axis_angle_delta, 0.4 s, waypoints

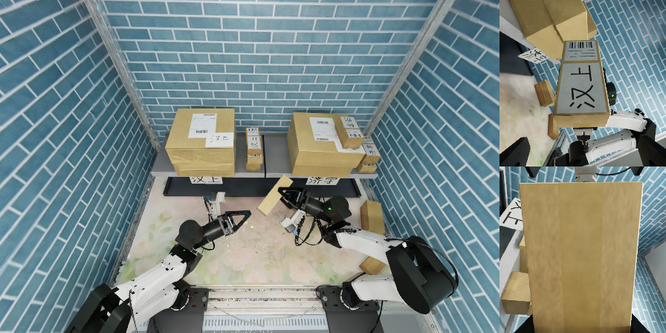R 282 -47 282, 36 91 19, -41 -3 91, 62. L 209 68 256, 41 -90 14, -41 -4 91, 93. Camera -103 70 881, 64 -2 -77, -1 -100 2

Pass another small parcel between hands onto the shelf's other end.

right position: -0.2 0.0 0.3; rotation: 0.38 -0.88 0.29 0.6; gripper: 2.1
left position: 1.3 -1.5 1.1; rotation: -0.40 -0.54 0.74 3.3; gripper: 9.4
